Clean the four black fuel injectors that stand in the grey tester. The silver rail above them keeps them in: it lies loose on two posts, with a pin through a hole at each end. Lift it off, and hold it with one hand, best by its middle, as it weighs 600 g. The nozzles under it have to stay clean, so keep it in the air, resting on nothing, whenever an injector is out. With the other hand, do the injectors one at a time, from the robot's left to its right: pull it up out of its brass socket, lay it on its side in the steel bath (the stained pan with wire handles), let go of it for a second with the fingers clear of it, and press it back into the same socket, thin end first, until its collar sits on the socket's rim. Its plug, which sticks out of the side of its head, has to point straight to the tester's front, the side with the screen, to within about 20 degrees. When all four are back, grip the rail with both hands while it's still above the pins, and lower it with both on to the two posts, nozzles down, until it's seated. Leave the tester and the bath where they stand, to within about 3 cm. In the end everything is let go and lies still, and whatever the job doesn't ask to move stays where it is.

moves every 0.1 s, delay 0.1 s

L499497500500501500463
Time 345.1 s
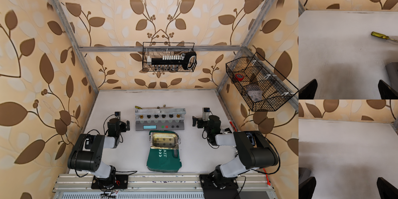C549 R590702383497542591600497504103 L446709378498551586600500502102

L499493500499503501463
L500483500498507502481
L500471501499512503500
L501456504499517504500
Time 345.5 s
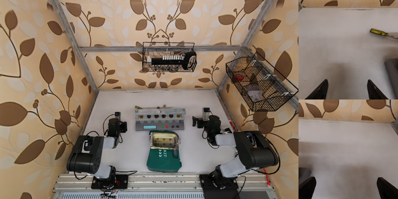C549 R590702383497542591600497504103 L446706377501554584600501498066

L503451503497522505500
L506451499493527505500
L508454494491529506500
L514462490489531506500
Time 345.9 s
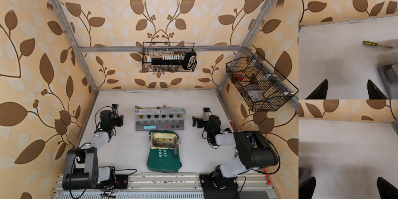C549 R590702383497542591600497504103 L444688381514553583598506479066

L520466487488532506500
L531474486488533506500
L539482487489532505500
L547496487489530505500
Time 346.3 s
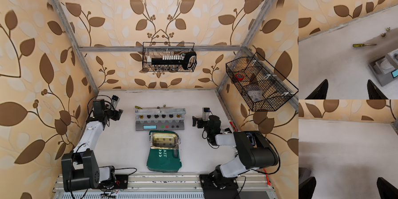C549 R590702383497542591600497504103 L449675382532560573588511453066

L552502487489528504500
L545502489492523503500
L542499493494521503500
L543497495495520503500
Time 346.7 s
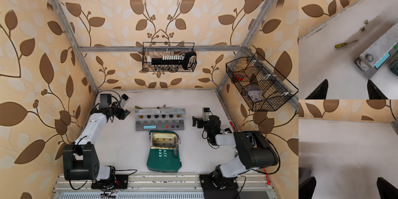C549 R590702383497542591600497504103 L463676380545568557573509432066

L541495497496519503500
L542496497496520503500
L542496496496520503500
L539496496496518502500
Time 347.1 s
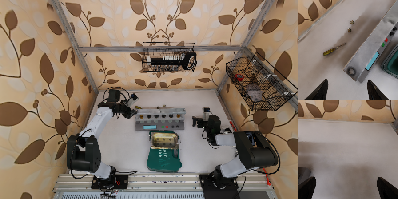C549 R590702383497542591600497504103 L476676380552573545559509419066

L542497495496519502500
L543497495495520503500
L540497496495518502500
L541498494495519502500
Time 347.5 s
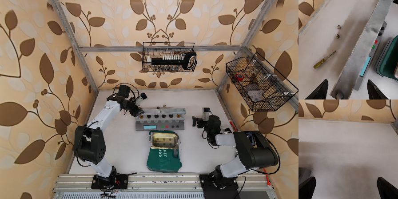C549 R590702383497542591600497504103 L490676381556576533542508410066

L541499492494520503500
L538498493494518503500
L538498492494519502500
L533499489493517502500
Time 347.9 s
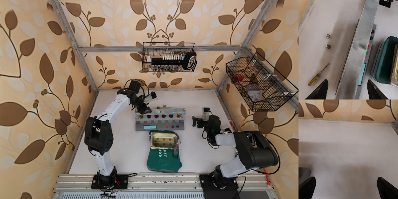C549 R590702383497542591600497504103 L502676382558579521526506404066

L531499490494516502500
L524500489494513502500
L520500488494512501500
L516500489494510501500
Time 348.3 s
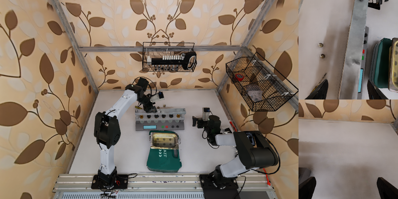C549 R590702383497542591600497504103 L511676382557581512514505401066

L516499490494509500500
L514500490495508500500
L513500490495508500500
L511500490495507500500
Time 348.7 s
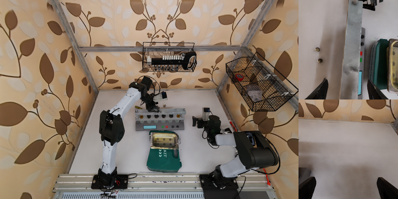C549 R590702383497542591600497504103 L515676382556582507507503400066

L511499491495506500500
L511500490495506500500
L510500490495506499500
L508500491496505499500
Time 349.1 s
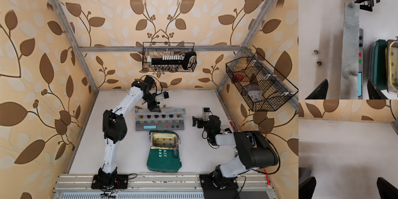C549 R590702383497542591600497504103 L517676382556583504504502400066

L505500491496504499500
L504500492496503499500
L504499492496503498500
L505500493496503498500
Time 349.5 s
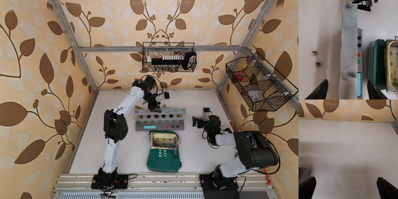C549 R590702383497542591600497504103 L517676382556583502502501400066

L504500494497502499500
L503500495
L501499497
hold
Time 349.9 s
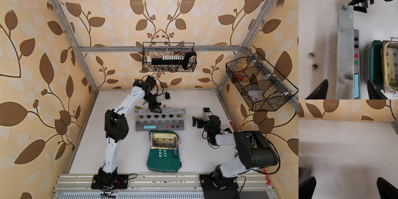C549 R590702383497542591600497504103 L519676380556583499500498400066

hold
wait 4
L502505503
L505510505
L506517506
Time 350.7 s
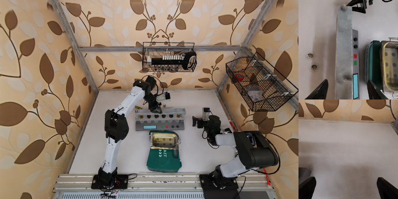C549 R590702383497542591600497504103 L519676380557582499500499400066

L507522506
L506524504
L506523503
L505519503
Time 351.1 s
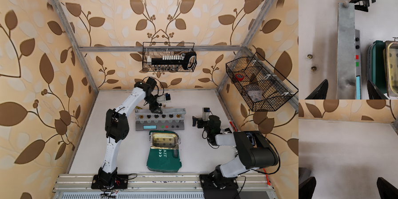C549 R590702383497542591600497504103 L520681381557582499500499400066

L504517502
L503517502
L502518501
L502517500
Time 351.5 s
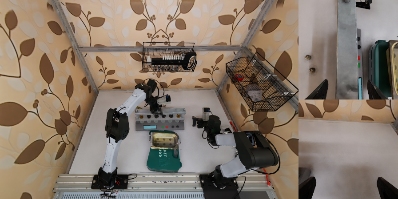C549 R590702383497542591600497504103 L520684381557582499500499400066

L502513500
L502509500
L502505500
L501505499
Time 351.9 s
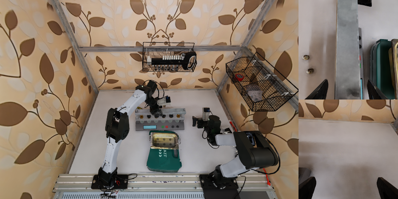C549 R590702383497542591600497504103 L521686382557582499500499400066

L501505499
L500504499
hold
hold
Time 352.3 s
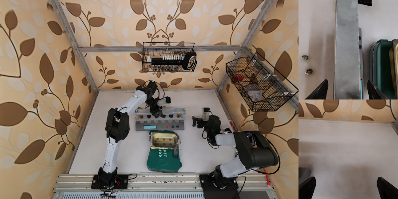C549 R590702383497542591600497504103 L521688381557582499500498400066

hold
hold
hold
L499499500501499500460
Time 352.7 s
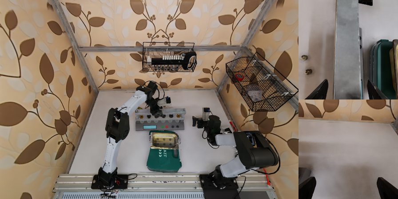C549 R590702383497542591600497504103 L521688381557582499500498400066

L499499500501499500460
L499498500501500500460
L499497500500500500463
L499497500500500500463
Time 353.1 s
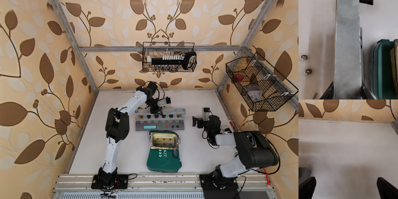C549 R590702383497542591600497504103 L521688381557582499500498400038

L499497500500500500463
L499497500
L499497500
L497497496498500501490
L495497492496500502490
L494492488494500503490
L492486485492500504490
L492477485492500504490
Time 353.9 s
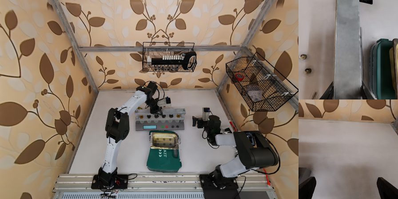C549 R590702383497542591600497504103 L521688381555584498500498400037

L493469483491500502490
L496461487494501500490
L499456490497501497490
L502459497500501495490
